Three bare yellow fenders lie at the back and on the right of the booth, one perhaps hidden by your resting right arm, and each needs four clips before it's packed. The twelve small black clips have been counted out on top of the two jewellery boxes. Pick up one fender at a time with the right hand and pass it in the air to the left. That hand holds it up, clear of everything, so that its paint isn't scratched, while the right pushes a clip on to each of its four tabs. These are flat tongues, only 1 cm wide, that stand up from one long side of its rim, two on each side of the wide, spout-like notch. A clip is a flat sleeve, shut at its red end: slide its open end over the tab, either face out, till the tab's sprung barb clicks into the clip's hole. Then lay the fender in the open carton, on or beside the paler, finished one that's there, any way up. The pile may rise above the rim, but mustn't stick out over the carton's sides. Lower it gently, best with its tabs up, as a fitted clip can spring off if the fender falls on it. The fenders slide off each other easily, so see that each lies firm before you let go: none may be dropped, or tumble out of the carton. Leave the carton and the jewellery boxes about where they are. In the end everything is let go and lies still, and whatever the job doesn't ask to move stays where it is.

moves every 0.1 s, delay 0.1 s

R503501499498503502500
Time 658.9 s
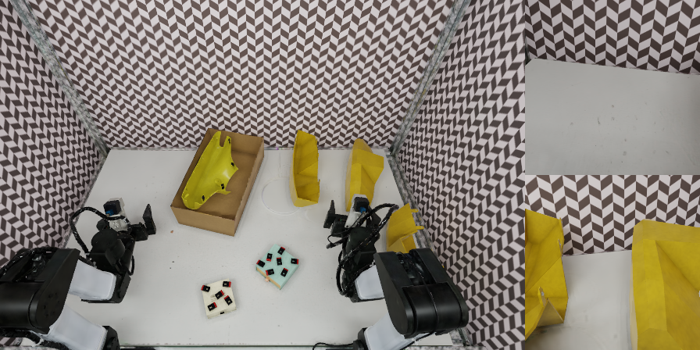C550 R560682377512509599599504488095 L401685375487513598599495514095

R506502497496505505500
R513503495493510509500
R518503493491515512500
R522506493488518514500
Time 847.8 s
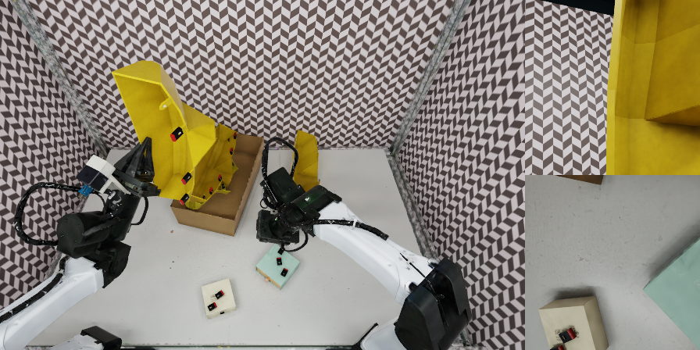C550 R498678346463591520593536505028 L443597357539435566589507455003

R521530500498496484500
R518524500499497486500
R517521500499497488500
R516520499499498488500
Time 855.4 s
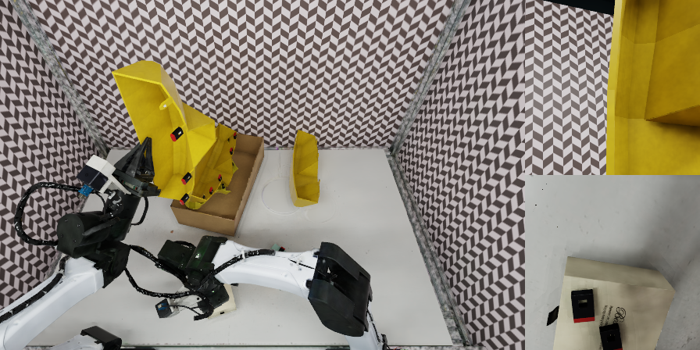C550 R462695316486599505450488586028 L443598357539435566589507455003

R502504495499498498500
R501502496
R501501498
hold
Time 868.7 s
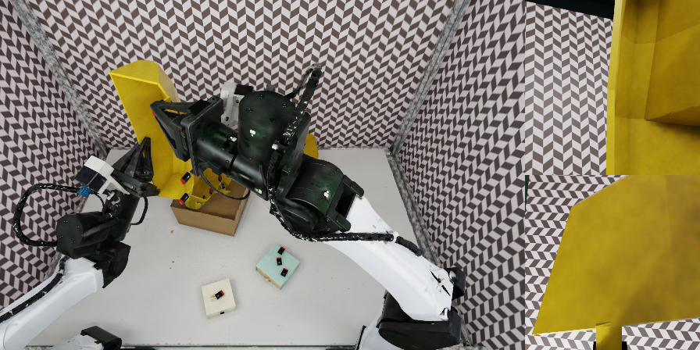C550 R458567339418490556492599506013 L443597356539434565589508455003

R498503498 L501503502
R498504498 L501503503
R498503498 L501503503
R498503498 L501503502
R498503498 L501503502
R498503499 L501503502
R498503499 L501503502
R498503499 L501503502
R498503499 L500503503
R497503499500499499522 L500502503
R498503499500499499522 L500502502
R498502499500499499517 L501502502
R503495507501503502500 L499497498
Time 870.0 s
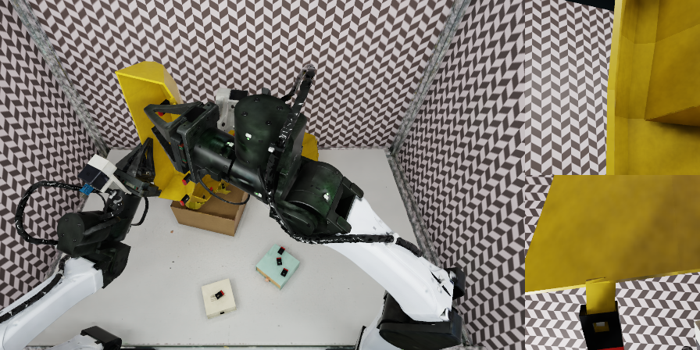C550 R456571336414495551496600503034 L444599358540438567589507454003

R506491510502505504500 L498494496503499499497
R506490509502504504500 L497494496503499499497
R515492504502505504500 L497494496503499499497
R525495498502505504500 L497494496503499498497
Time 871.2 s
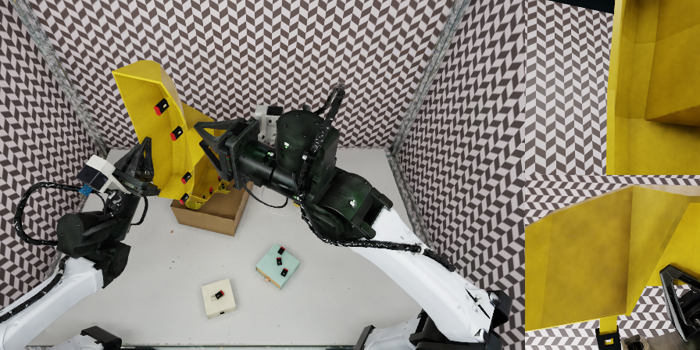C550 R473587346417504556504600498034 L443598357538437567589507456003

R518510499501494500500 L500511511491500503497
R519511501502494499500 L500515515488499504497
R524520505501494497500 L499518518485498505497
R518512503502495498500 L499513514488499503497
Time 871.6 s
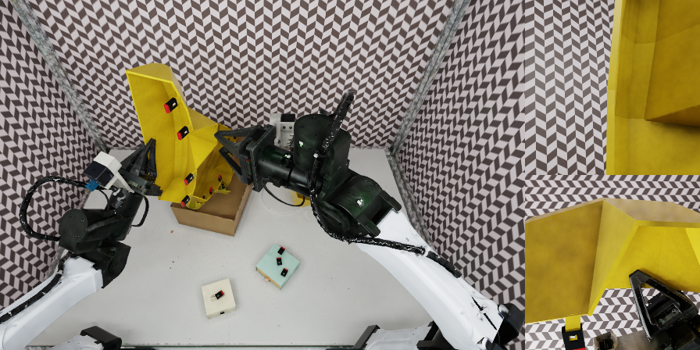C550 R479596350417510554508600494034 L444603361540445573590507456003

R516512501503494498500 L498511515487498503497
R517514501503493498500 L498511516487498503497
R523520505502494497500 L498512518485498504497
R518511502503495498500 L497509513488498502497
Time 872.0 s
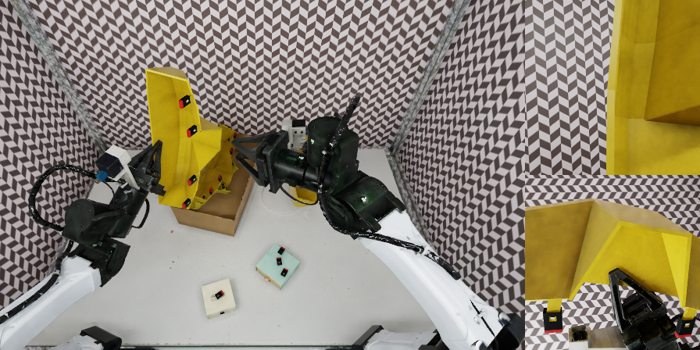C550 R486605355416515552513599491034 L444609366541457581590505457003

R515511500503494498500 L498511514487498503497
R517513501504493497500 L499514515486498503497
R521521506503494496500 L499514518485498503497
R516514503503495497500 L498511515488498502497
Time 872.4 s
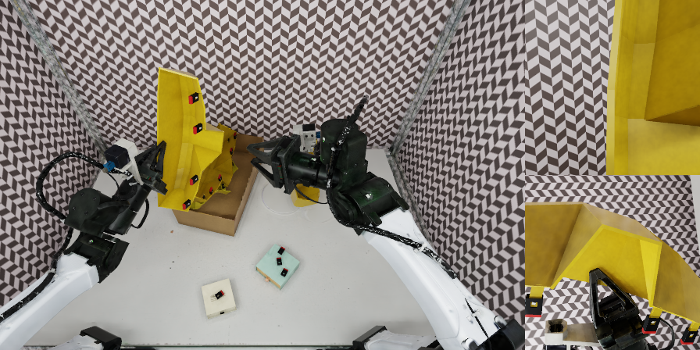C550 R492613359416520550517598489034 L444613370540470586591503459003

R514515502503494497500 L498514517487498502497
R515517504503493496500 L499517518486498503497
R520526509501494495500 L499518520484498503497
R515522507501494495500 L498512515488499502497
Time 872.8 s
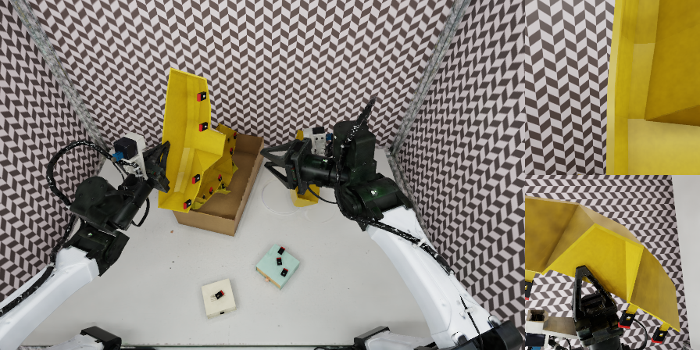C550 R499619363415523548521597490034 L444619375539484590592502461003

R513526506499494495500 L498513514487499502497
R514528506499493495500 L498514515487498502497
R520534509498494494500 L500515518485498503497
R514528506498495495500 L499511514488498502497
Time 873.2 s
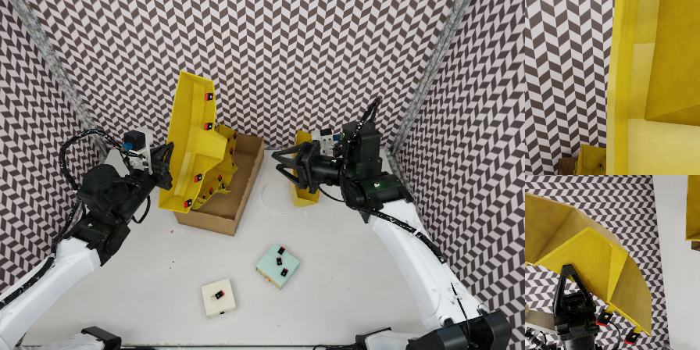C550 R505627368416528546526596489034 L445624380538497593593501462003

R513528505498494495500 L498513514488498502497
R515528506499493495500 L498514515487498502497
R520533510498494494500 L498515518485498502497
R516526507498495495500 L498510514488498501497
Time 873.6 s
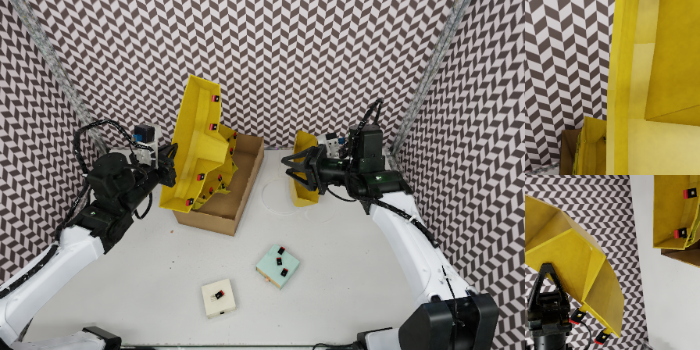C550 R511637372416534543531594487034 L445630385536512593593500464003

R514524505499494495500 L498512513488498501497
R515522505500494496500 L498513513487498502497
R520525510500494495500 L498514517485498502497
R515518508500495496500 L498511513489498501497
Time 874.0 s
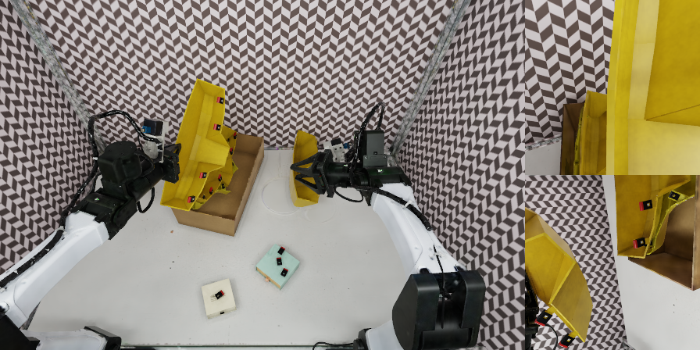C550 R518648376418540540537591483034 L445635389533525591594499466003

R514517507500494496500 L498513512488498501497
R515517507501494496500 L498515513487498502497
R520522511500494496500 L499515517485497502497
R515518508500495497500 L498511513488497501497
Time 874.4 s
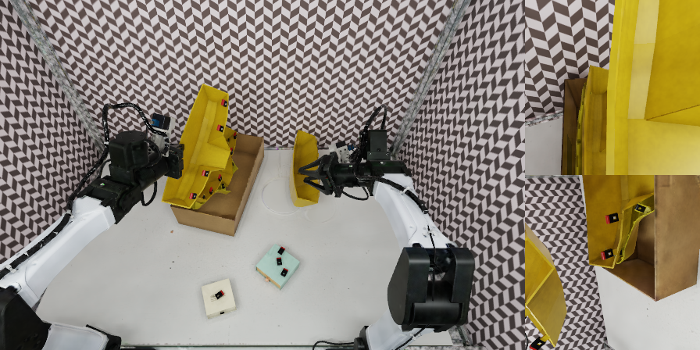C550 R524656381419546537542589483034 L445640394530537588595499468003

R514519507499495497500 L497514511487497501497
R515519507499494497500 L497516512486497502497
R520522512499495496500 L498517516485497502497
R515518508499496497500 L497514512488498501497
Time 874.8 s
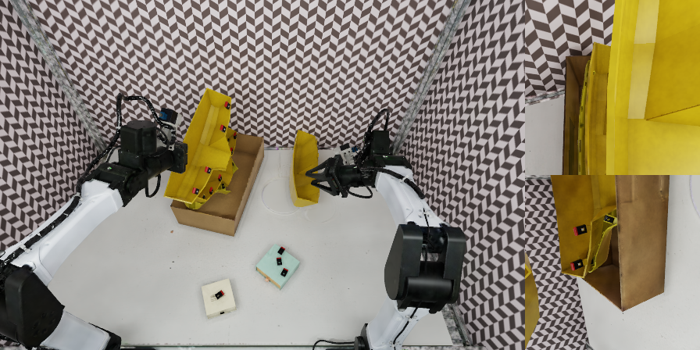C550 R530665386421550534547586483034 L446644399527549583595499470003

R514520506498495497500 L496517510486498502497
R516521508498495496500 L496518511485497502497
R521526514498496495500 L498517515484497502497
R518523508497497496500 L498516510487497502497
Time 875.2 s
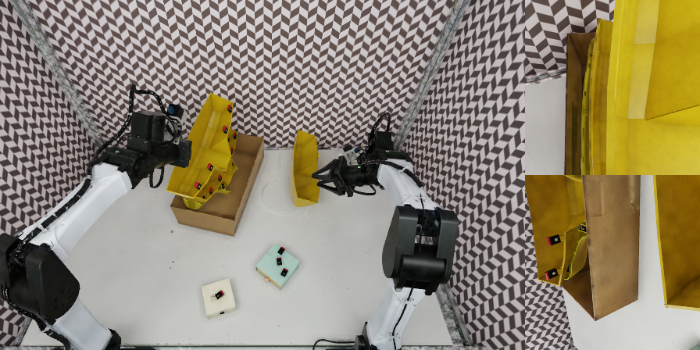C550 R536673390422554531551584483034 L446649404523560577596499472003

R517524507497497495500 L496520507486497502497
R518524508497496494500 L496520507485497502497
R521525511498497494500 L497519511485497502497
R519524508496497495500 L497517509487497502497
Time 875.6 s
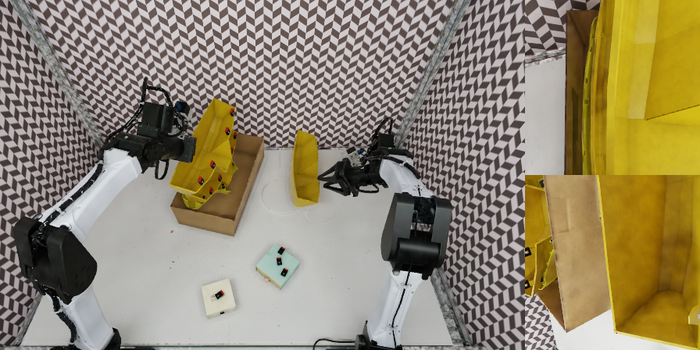C550 R542681395424558529555582483034 L446653408519569570597499474003

R516522504496498495500 L496519506489497501497
R512516503496497496500 L497518504491498500497
R510513501497498497500 L498516506493498499497
R509512501497498497500 L498513507495498499497
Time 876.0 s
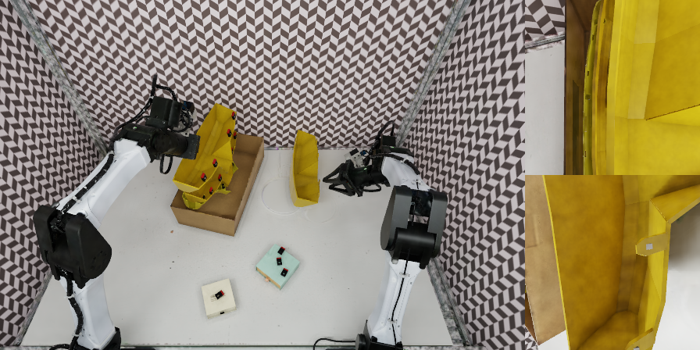C550 R546687398426561527559579483034 L446658411517574565597500475003

R508511499496498498500 L498510507496498499497
R507509500496498498500 L498508506497499499497
R506508499496499499500 L498506506497499498497
R506508498496499499500 L498507505497499498497
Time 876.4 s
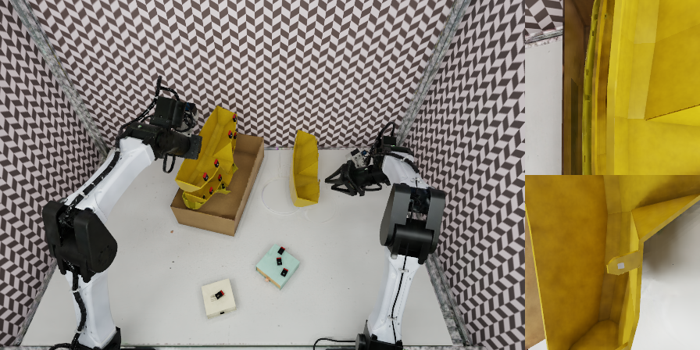C550 R549690400427563526561577483034 L446661413516575564597500475003

R506508498496499499500 L499507506497499498497
R505507498496499499500 L499507504497499499497
R503505496496499500500 L499506503497499498497
R502502495496500500500 L499504501497499498497
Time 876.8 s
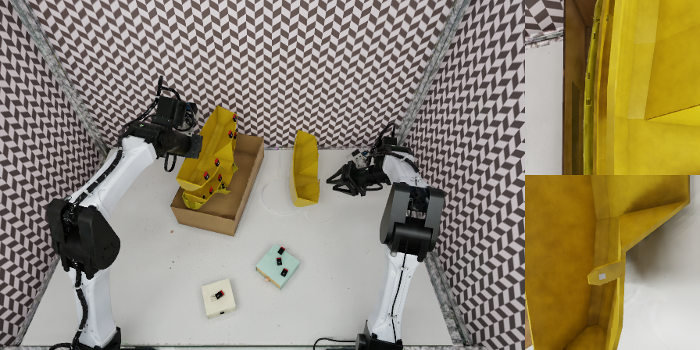C550 R550692401428564525562577483034 L446662414516576563597500476003

R501501495497500500500 L499503500498499498497
R501501495497500500500 L499502500498499498497
R501501495497500500500 L499503500498499498497
R501500496497500501500 L499503500
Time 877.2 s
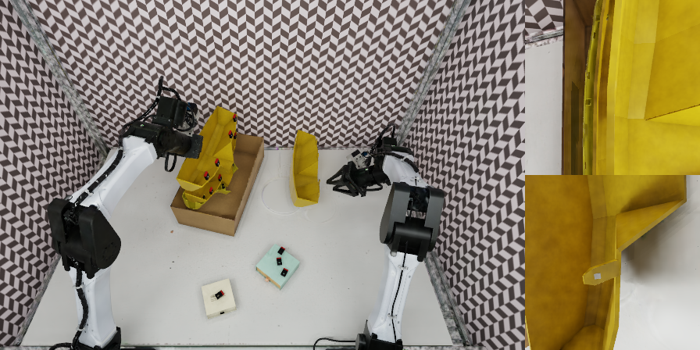C550 R550693400428565525562576483034 L446662414516576563597500476003

R501500497 L499502500
hold
hold
hold
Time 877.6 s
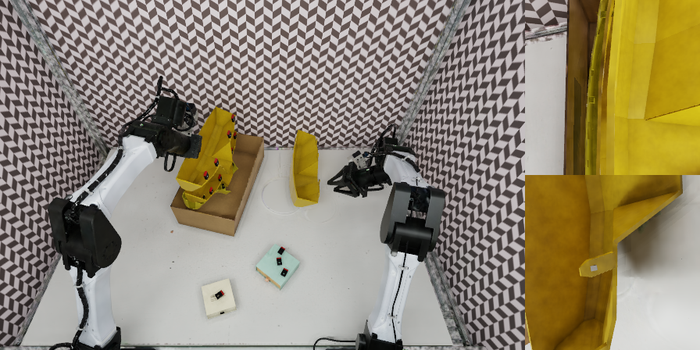C550 R550692399428565524562576481034 L446663415515577562597499478003

hold
hold
hold
hold
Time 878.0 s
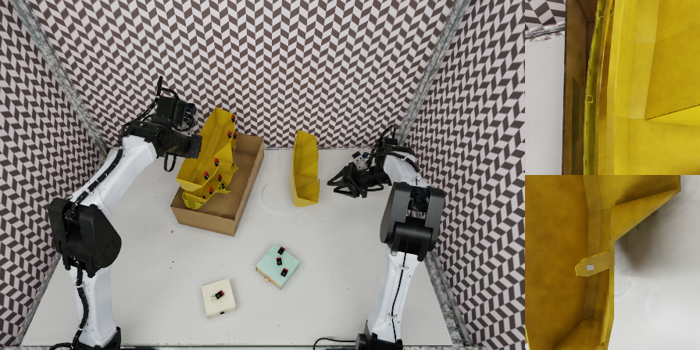C550 R550693399428565523562576481034 L446663414516577562597498477003

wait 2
L500502502
L501504505
L501506507
L502507508
L501507508
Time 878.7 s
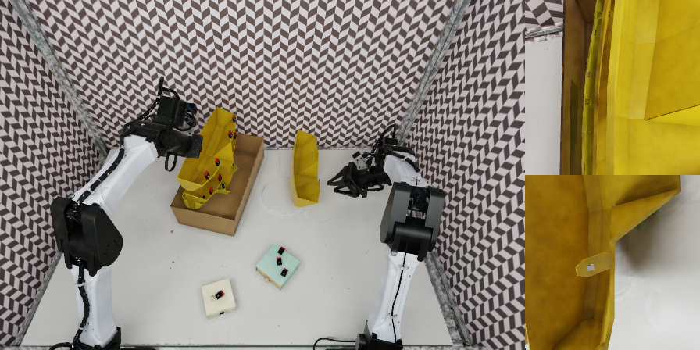C550 R550693399428565523562576481034 L446664416516577561597498477003

L501505508
L502504509
L502503510
L501504510
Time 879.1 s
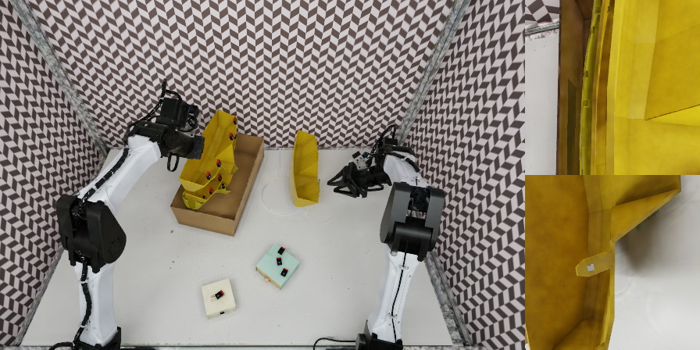C550 R550693399428565523562576481034 L447667417516578561597498477003

L501505510
L501505510
L501505510
L501505510
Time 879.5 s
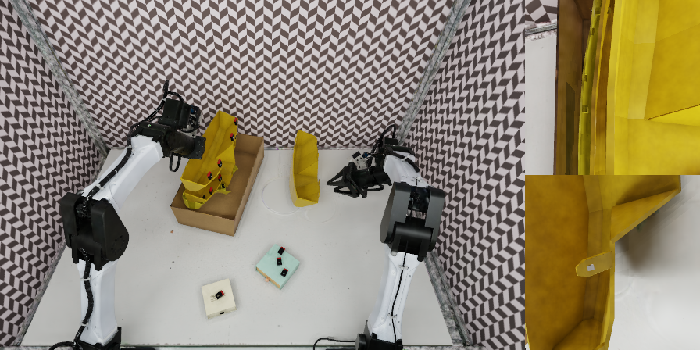C550 R550693399428565523562576481034 L447669419516578560597498477003

L501504510
L501502510
L500503509
L500505508
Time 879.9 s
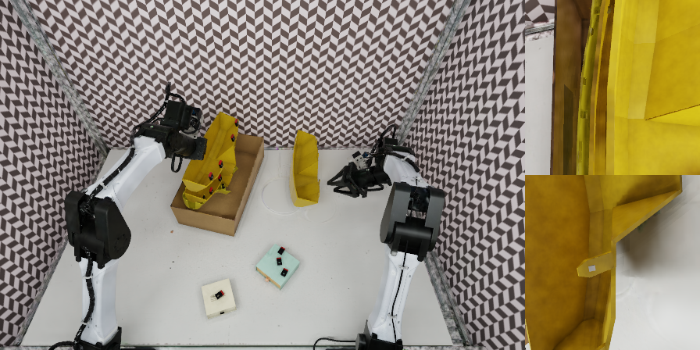C550 R550693399427565524562576481034 L447671420516578560597498477003

L499506507
L499509505
L499511503
L498514501
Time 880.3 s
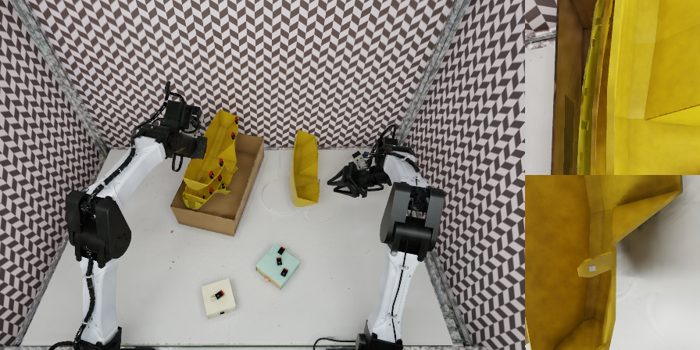C550 R550693399427565524562576481034 L447672422516577562597498477003

L498513502
L498513502
L497513502
L496514502
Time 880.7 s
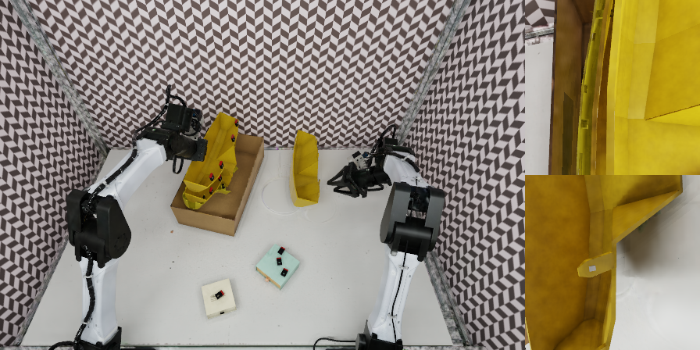C550 R550693399427565524562576481034 L447674422516577562597498478003

L497512501
L497512501
L498511501
L499510501
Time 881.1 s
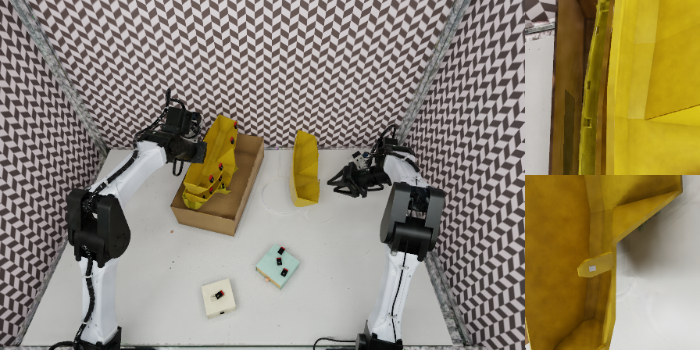C550 R550693399427565524562576481034 L446677422516577562598497478003

L499511500
L499512499
L499513499
L498515498
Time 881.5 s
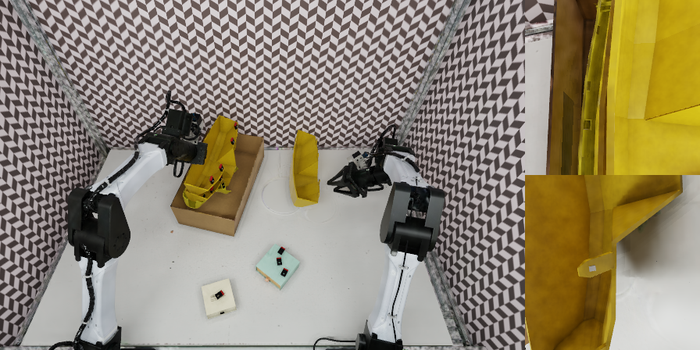C550 R550693399427565524562576481034 L447679423517576563597497478003

L498515497
L497517497
L500500500500500500497
L500500500
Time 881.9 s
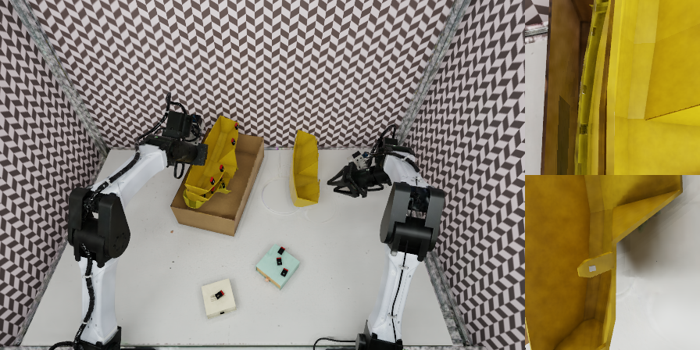C550 R550693399427565524562576481034 L447680423518576563597496477003

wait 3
L499504498
L498507497499500502497
L497509495498500503497
L497510495498500504497
L497513495498500504497
L497516495498500503497
L497519495498500503497
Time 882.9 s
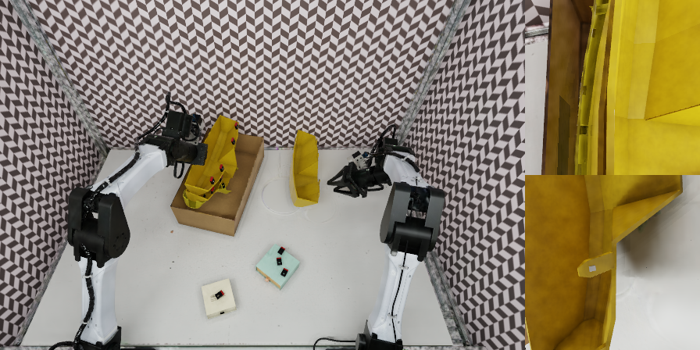C550 R550693399427565524562576481034 L447679423518576563597496477003

L498518495498501503497
L500500500500500500497
hold
hold
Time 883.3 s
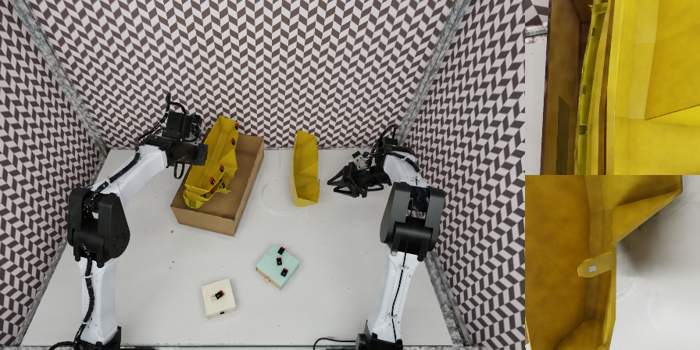C550 R550693399427565524562576481034 L447680423518575563597496477003

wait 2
L499503498500500502497
L499506496499500503497
L498508495498501504497
L499511495498501503497
L498513495498500503497
L498516495498500503497
L498517495498500503497
L500500500500500500497
hold
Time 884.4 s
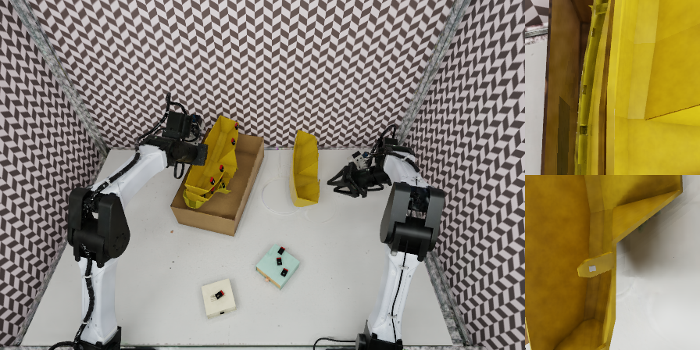C550 R550693399427565524562576481034 L447680424518575563597496477003

hold
hold
L501502497499501501497
L501505495499501502497
L500507494498501503497
L500510494498501503497
L499513494498501503497
L499516494498501503497
L499517494498501503497
L500500500500500500497
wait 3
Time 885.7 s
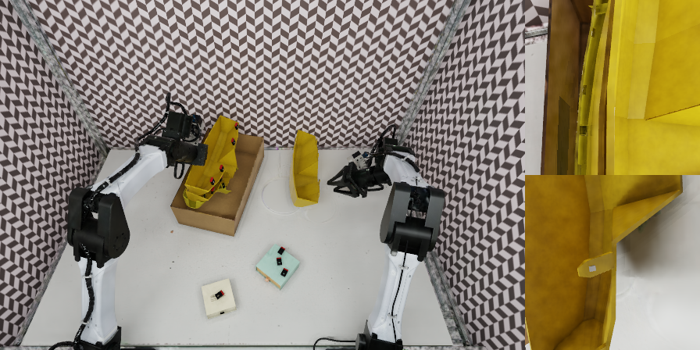C550 R550693399427565524562576481034 L447680423518575563597496477003

hold
L500501500500500500519
L500501500500500500519
L500501500500500500515
L500503499
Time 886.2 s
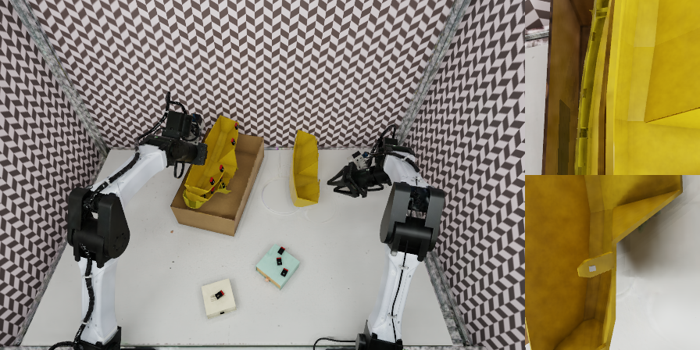C550 R550693399427565524562576481034 L447679424518575564597496477021

L500504498
L500504498
R489509504500499499500 L498496492
R481517507 L496489486
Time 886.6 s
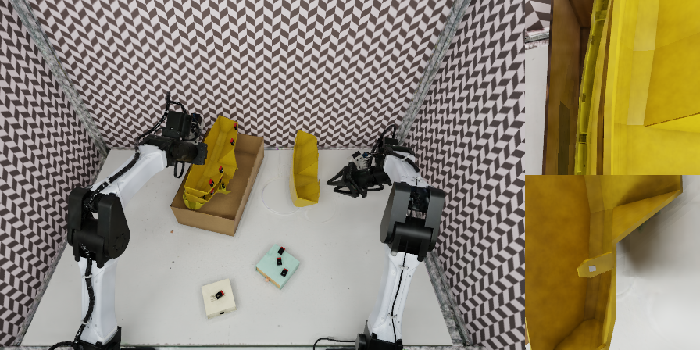C550 R550693400427565524562576481034 L447679424518574564597496477021

R482519507 L496488485
R482522505 L494480479
R487520504 L493473477
R490518503 L493471476
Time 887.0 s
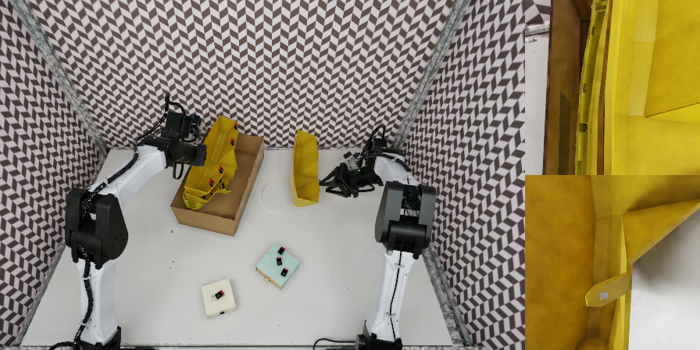C550 R544697402427564523562577483034 L446677421518575563597496477021

R492516503 L493473478
R493515502 L494480480
R495513501 L495488482
R495513501498501498500 L496494485
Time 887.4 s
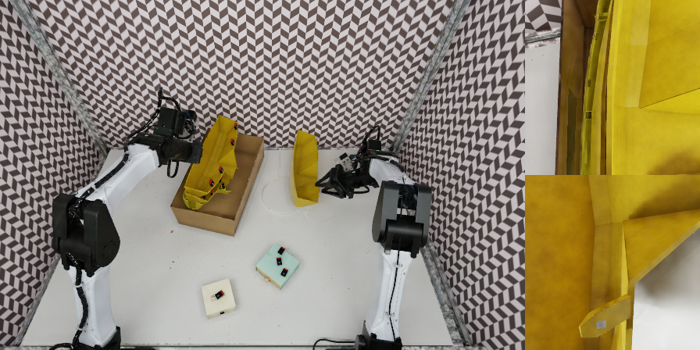C550 R542699403427564524561577483034 L445671418518574565597496477021

R495514500497501498500 L496496487
R494515500497501498500 L496495489
R493516500497501498500 L497494489
R495516499497501498500 L498493491
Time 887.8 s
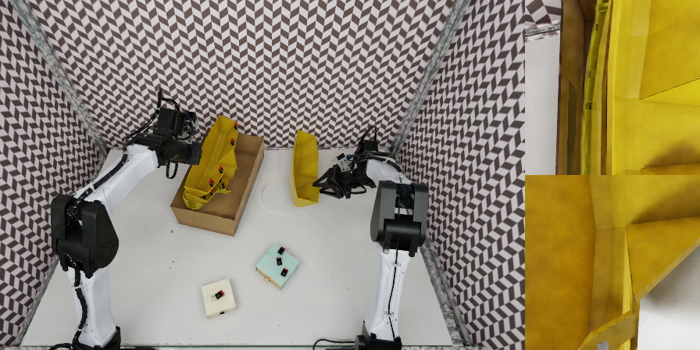C550 R540700404426563523561577483034 L445671416518575563597496477021

R497514499498501498500 L498494495
R499512498498501498500 L499498498
R500510498498501498500 L500503500
R501509498497501498500 L500504500
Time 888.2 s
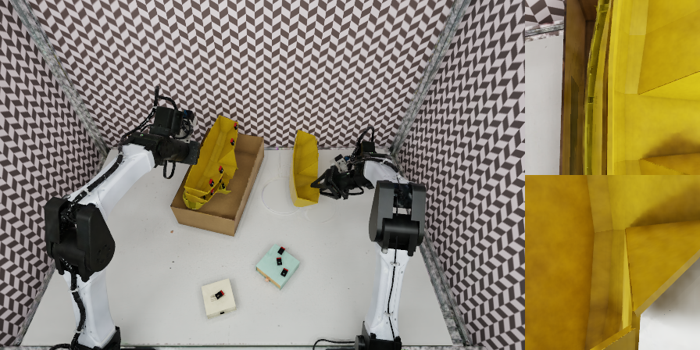C550 R539701404426563523561577484034 L444668415518575564597496477021

R501509498497501498500 L500504500
R501509498497501498500 L500503501
R500506498 L500503501
R500503498
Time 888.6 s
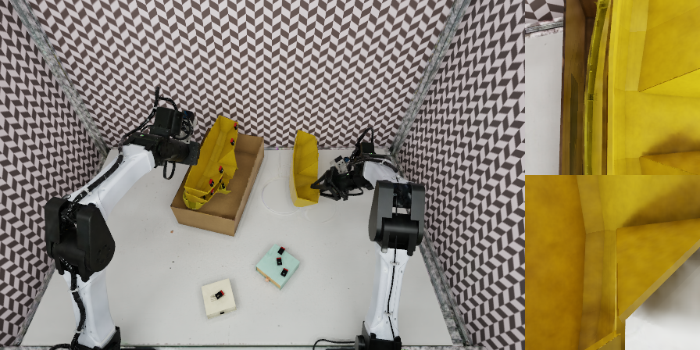C550 R539703403427565523562576481034 L444669415518575564597496477021

hold
hold
hold
hold
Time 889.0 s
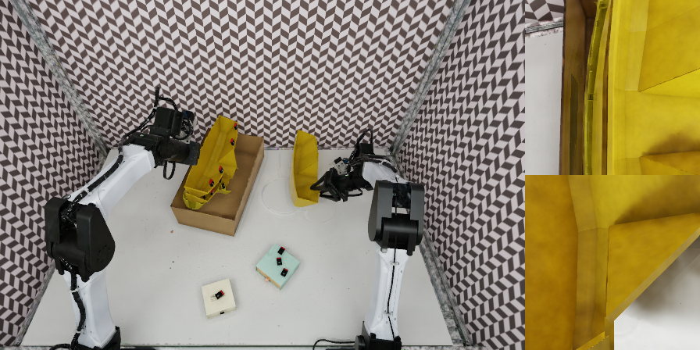C550 R539704403428565522562576481034 L444669415518575564597496477021

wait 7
R500499501501500500466 L501501501500500500522
R500499501501500500466 L500501501500500500522
R500499500501500500487 L500501501500500500512
hold
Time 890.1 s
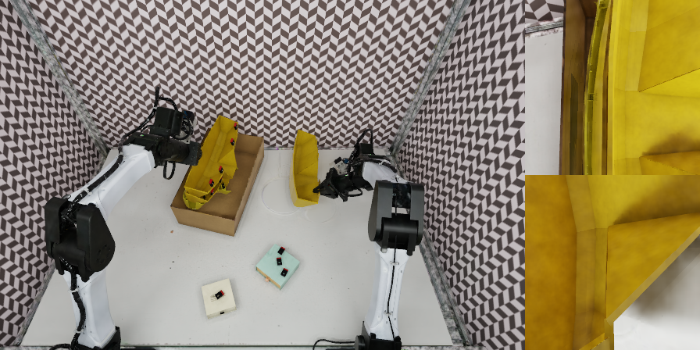C550 R539704403428565522563576481003 L444669415518575564597496477043

hold
hold
R501489498 L511496497503499499500
R501479496500500500498 L520491494507499498500
R495468493502500499498 L532485489511498497500
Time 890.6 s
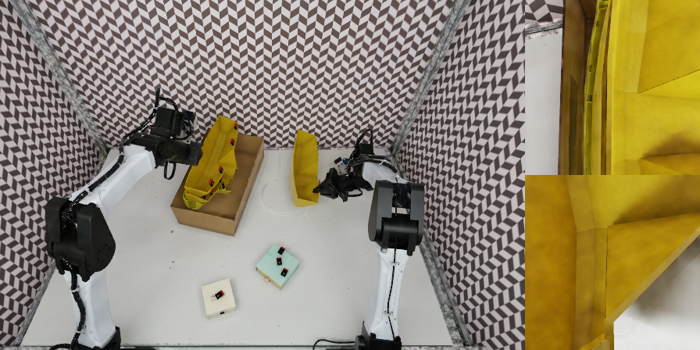C550 R539704403428565522563576481003 L446671415518575564597496477043

R488457491505501497498 L538473485515497495500
R483450491509501497498 L535458487519496493500
R474448495514501496498 L535452488520495492500
R470451500518501495498 L532452491521493492500
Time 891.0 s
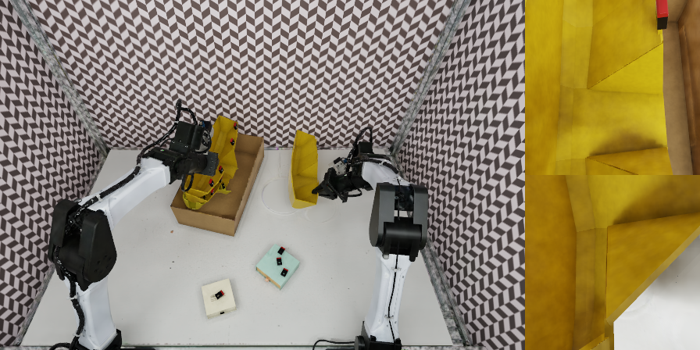C550 R535696398430568523565573480003 L460670409521568570597496475043

R469457502520503495498 L530454492521493492500
R470458504521504494498 L531457490520493492500
R470457507523505494498 L530456489520493492500
R471454511524505494498 L529454489521492491500
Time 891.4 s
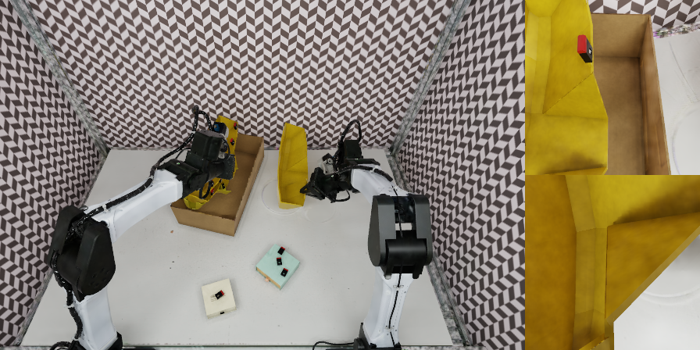C550 R524690393435570531570570488003 L474665405522556580597496477043

R470450511525505494498 L528453488521492491500
R472451511525505495498 L524454490519492491500
R475453511524505495498 L518456492518493491500
R483458513521505497498 L510463495514493493500
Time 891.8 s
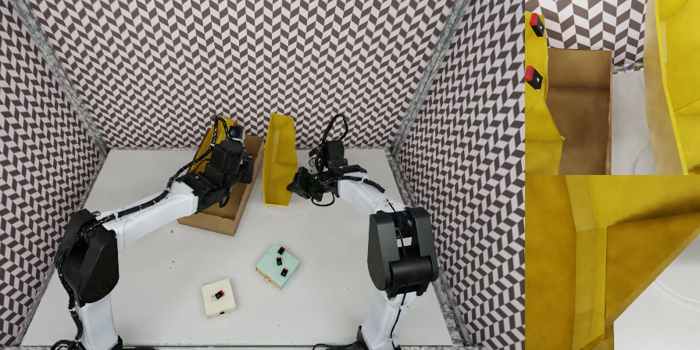C550 R513682391440568542575566498003 L486658401523542588597494478043

R487461514519505498498 L501472498510494495500
R490463513517505498498 L495478499506495496500
R490464512516505498498 L493483500504496497500
R489463511516504499498 L494485499503497497500
